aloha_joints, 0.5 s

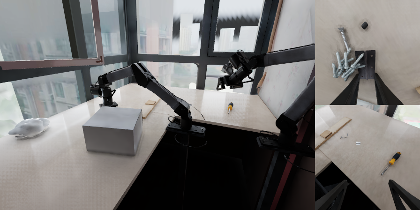R joints 57 72 58 -31 16 15, 230 49 206, 59 43 -68, 59 -81 0, 92. L joints 93 145 127 -73 1 43, -25 715 13, 0 -1 -100, 76 -65 1, 34. Camera -777 114 446, 88 32 -36, 35 -94 0
[1.625, 2.529, 2.224, -1.268, 0.013, 0.745, 0.37, 1.000, 1.250, 1.019, -0.537, 0.278, 0.254, 1.00]

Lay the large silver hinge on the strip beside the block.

[1.579, 2.404, 2.081, -1.249, 0.011, 0.712, 0.26, 1.000, 1.250, 1.019, -0.537, 0.278, 0.254, 1.00]
